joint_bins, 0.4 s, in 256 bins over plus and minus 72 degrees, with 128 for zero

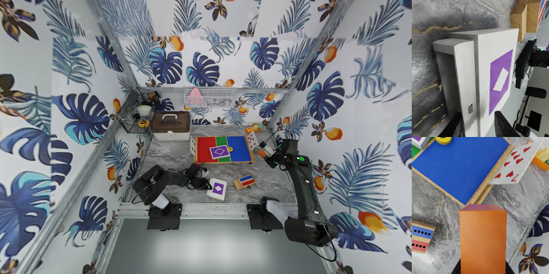R joints -10 58 64 -62 -10 -50, 256 -319 239, 56 7 -83, 58 -74 33, 29. L joints -41 89 23 9 47 -41, 126 32 37, -20 -79 -58, -14 -56 82, 33. Camera -122 62 899, 63 0 -78, 0 -100 1

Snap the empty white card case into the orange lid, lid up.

128 128 128 128 128 128 0 128 126 129 124 128 128 71
